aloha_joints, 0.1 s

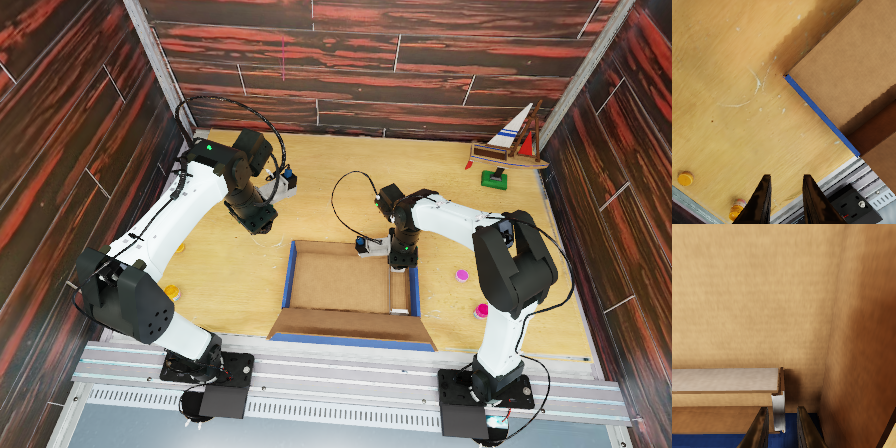R joints 32 109 73 -54 0 -57, 285 -121 40, -1 -1 -100, 100 0 -1, 20. L joints -19 85 83 -78 4 24, 267 201 206, 14 -13 -98, -68 -73 0, 22. Camera -159 16 883, 55 3 -84, 7 -100 1
[-0.329, 1.481, 1.455, -1.365, 0.076, 0.419, 0.24, 0.565, 1.903, 1.277, -0.945, -0.002, -0.994, 0.22]

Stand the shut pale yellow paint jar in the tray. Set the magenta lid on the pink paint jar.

[-0.226, 1.558, 1.509, -1.302, 0.093, 0.420, 0.25, 0.565, 1.872, 1.331, -1.031, -0.002, -0.995, 0.22]
